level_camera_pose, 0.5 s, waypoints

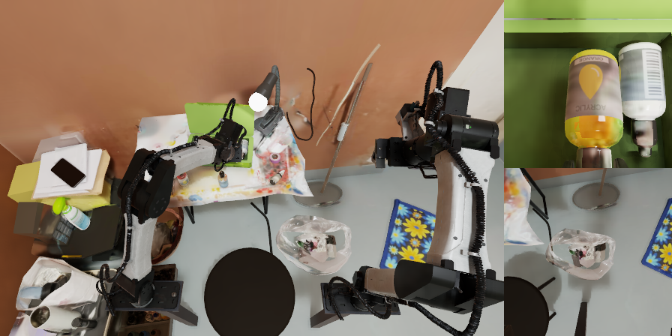R 351 543 405, 2 88 47, 100 1 -5, 94. L -93 791 624, 5 80 60, 100 -1 -7, 23. Camera 855, -1 82 57, 100 2 0
R588636351502588547600501495094 L477698406505580560600499493023

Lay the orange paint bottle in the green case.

L477697407504579561600499494013
